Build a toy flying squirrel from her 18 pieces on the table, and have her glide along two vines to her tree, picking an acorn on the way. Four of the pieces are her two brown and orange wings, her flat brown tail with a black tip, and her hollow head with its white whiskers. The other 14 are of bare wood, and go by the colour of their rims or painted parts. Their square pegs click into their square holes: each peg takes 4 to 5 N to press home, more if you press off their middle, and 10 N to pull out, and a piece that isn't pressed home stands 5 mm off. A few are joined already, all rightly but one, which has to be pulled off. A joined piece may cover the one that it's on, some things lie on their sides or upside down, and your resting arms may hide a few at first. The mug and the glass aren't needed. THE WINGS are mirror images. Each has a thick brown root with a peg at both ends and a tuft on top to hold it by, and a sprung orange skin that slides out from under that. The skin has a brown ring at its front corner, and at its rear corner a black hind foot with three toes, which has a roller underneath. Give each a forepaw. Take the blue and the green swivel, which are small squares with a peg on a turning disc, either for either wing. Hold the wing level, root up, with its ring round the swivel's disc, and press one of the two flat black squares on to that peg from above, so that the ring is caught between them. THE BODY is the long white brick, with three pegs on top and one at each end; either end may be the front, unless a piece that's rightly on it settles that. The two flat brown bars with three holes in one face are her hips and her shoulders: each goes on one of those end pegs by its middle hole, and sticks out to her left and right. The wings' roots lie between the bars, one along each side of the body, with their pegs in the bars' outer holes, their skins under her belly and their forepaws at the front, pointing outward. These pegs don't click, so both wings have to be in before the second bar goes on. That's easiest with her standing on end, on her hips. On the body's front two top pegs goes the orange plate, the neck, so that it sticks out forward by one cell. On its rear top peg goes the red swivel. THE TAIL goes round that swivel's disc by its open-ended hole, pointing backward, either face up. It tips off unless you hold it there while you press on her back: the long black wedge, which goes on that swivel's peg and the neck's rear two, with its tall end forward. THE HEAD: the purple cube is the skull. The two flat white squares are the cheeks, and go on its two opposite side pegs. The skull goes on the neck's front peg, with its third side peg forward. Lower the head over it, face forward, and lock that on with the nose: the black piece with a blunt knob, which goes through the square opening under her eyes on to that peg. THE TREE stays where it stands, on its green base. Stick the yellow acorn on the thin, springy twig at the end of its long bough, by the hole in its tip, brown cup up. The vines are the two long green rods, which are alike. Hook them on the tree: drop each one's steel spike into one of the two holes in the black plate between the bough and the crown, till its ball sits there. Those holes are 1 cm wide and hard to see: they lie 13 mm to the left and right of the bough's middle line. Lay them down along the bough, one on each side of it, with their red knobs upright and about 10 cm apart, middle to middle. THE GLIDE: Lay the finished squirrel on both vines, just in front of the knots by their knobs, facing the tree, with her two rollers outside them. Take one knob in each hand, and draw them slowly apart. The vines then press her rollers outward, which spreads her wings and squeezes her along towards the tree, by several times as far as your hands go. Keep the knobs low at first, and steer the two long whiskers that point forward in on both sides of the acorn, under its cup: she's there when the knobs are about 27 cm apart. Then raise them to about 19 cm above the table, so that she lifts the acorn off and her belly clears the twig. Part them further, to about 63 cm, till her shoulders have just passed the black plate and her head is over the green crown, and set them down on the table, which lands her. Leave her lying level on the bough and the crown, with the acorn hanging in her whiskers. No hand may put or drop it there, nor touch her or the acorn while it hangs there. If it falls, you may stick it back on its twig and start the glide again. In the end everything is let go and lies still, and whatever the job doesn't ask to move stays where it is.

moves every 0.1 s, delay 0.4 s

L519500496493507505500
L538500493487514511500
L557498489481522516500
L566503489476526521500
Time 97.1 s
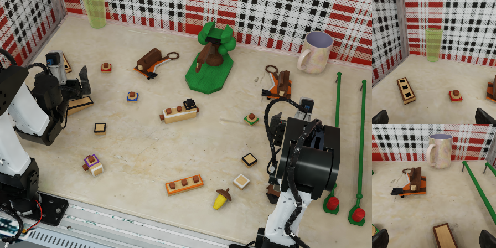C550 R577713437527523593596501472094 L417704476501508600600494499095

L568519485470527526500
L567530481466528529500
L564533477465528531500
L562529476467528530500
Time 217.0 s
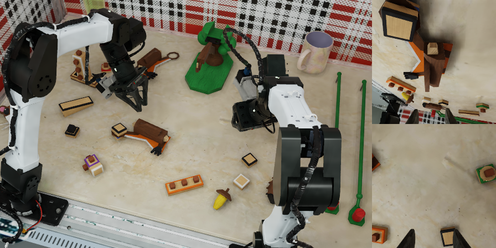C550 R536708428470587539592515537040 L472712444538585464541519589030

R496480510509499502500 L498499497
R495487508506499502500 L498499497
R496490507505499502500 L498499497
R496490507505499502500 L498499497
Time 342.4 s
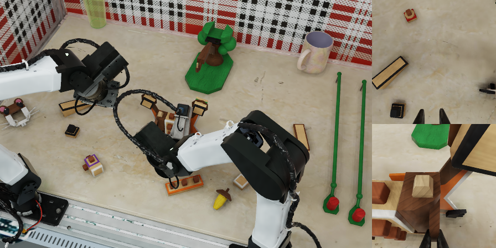C550 R501718425521551583597497477007 L448701445501581559597513481018

R498498502
R498498502
R498498502
R498498502
R498498502
R498498502
R499498501
R500498501
R500498501
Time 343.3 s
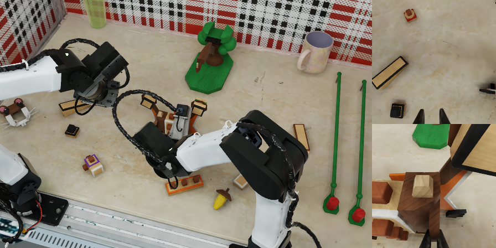C550 R500718425521551583597498476007 L448701445501581559597513481018

R500498501
R500498501
R500498501
hold
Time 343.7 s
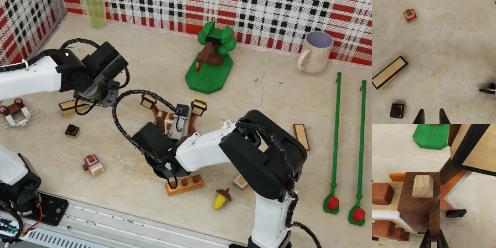C550 R500718425521551584597499476007 L448701445501581559597513481018

hold
R500496500
R500495500
R499491499500501500493
R499487497
R499490497
R501496496500501500493
R502501496
R502504496
R502505497
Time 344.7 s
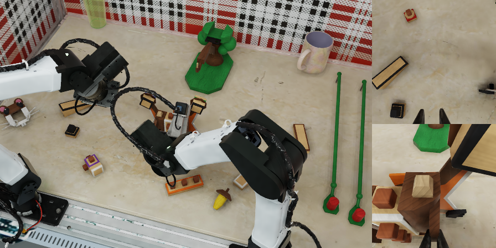C550 R500716426522550584597499475007 L448701445501581559597513481018

R502507497
R502508497
R502508497
R502507497
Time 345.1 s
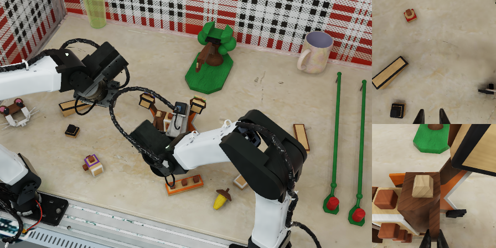C550 R499716425522549584597500474007 L448701445501581559597513481018

R502507497
R502507496
R502507496
R502507496
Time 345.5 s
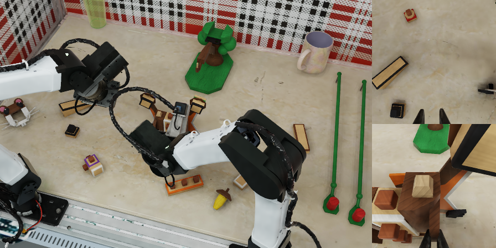C550 R499716425523549584597500474007 L448701445501581559597513481018

R502507496
R502507496
R502507497
R502506497
R502505498
R502504498
R502504498
R502504498
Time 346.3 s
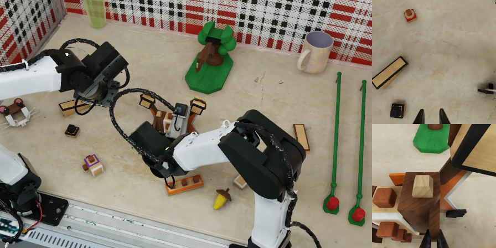C550 R499716425523549584596501474007 L448701445501581559597513481018

R502504498
R502504498
R502504498
R502503498
R502503499
R501502499
R501502499
R501502499
R501502499
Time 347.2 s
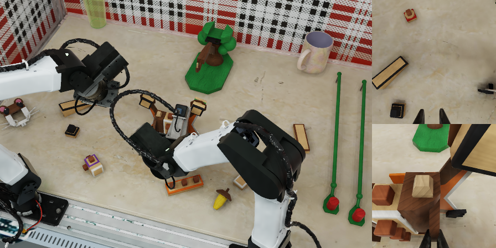C550 R500717425523549584597500474007 L448701445501581559597513481018

R501502499
R501502499
R501503499
R500504499
R500505499
R500506499
R500507499
R499507500
R499510499498499500493
R500515497496499499493
R501516496495498499493
R502517494494498498493
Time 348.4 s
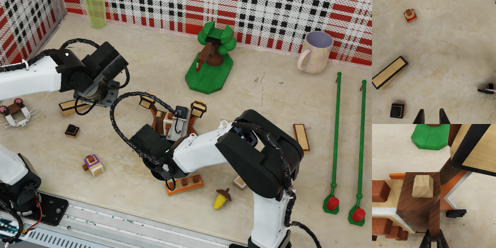C550 R500718425523549584596500474007 L448701445501581559597513481018

R503516494493498497493
R503515494493498497493
R503513494493498497493
R503513494493498497493
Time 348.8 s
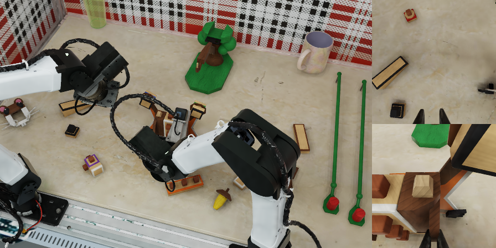C550 R499720425523549584597500474007 L448701445501581559597513481018

R502509496495499498493
R501505498497499499493
R501503499498499499493
R500501500499500500493
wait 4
R501501500499500500540 L486505510492510504536
R500501500499500500540 L473509520484520508536
R499498496499500500536 L460512530475533512520
R498496492499500500508 L460512530469545513500
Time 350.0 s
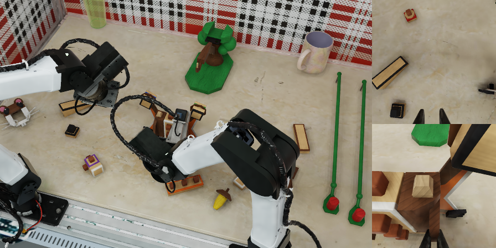C550 R499721424523550584597500474007 L448701445501581559597513481018

R495490482 L462515527465553513500
R493482474 L463517522463557512500
R493472468 L471528512466552509500
R495464466502502501500 L476537503471545507500
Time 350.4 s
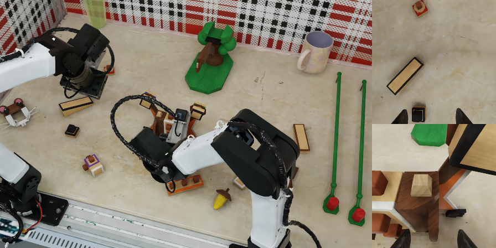C550 R499721424523550584596500474051 L435703454499589545594516471053

R514459472500502500500 L489539490479532503500
R532458478497502499500 L497533487487521501500
R557469491491500498500 L504522489494513499500
R571485499485498498500 L503518490496507498500
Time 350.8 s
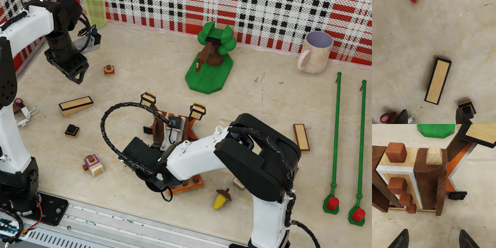C550 R495719415520552583597500477053 L420709468499599514572511432053

R579503503478494496500 L504513492497505498500
R571509503475488496500 L504509494497503498500
R563509502474484498500 L504507494497502498500
R557510501474480499500 L503507492496502498500
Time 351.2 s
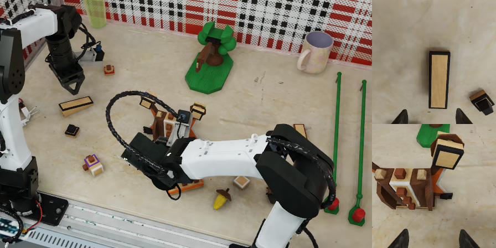C550 R503706411518554582597505475053 L418718467497600502557504418053

R554511500474478501500 L503507492496502498500
R551510500474476502500 L503507491496502499500
R548504503476476505500 L503507491496501499500
R545498508478475506500 L503507491496501499500
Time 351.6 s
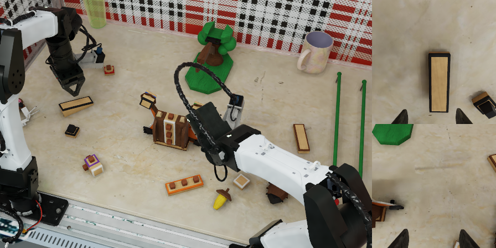C550 R532705415521568570596500471053 L418719467498600503555504417053

R546498508479475507500 L503507491496501499500
R547498507479476507500 L503507491496501499500
R544501511482478507500 L503507491496501499500
R540505516485480507500 L502506492496501499500
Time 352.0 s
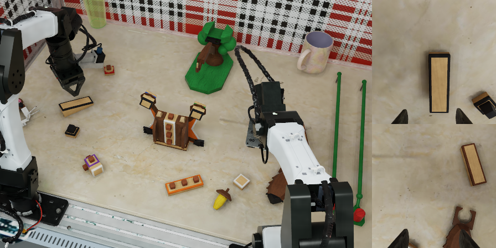C550 R556708416517585550597495476053 L418719467498600503555504416053

R526514525490484507500 L502504494497501499500
R516521533495488506500 L501503496
R504524528498491505500 L501502496
R499524522501493504500 L501502497
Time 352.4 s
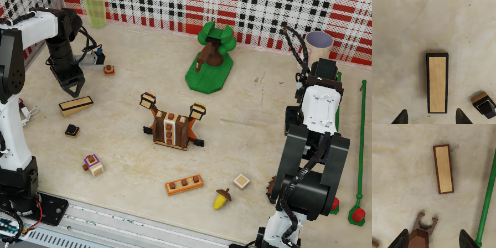C550 R577709421509594532599494489053 L418720466498600502555503416053

R497515516504495503500 L501501497
R496509513505495502500 L501501497
R494506508504496503500 L500501497
R492505504502496504500 L500501497
